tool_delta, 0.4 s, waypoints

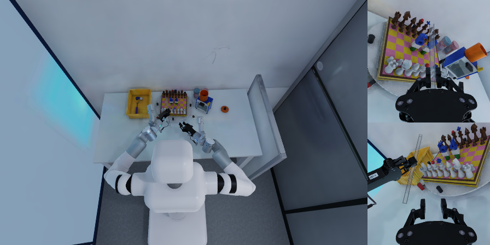R 8 1212 640, -63 24 74, 73 49 47, 29. L -102 1177 732, 37 31 88, 78 -62 -11, 9. Camera 1339, 1 88 47, 100 -1 0

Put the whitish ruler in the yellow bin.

R505546508495484484501 L544457517507489518491
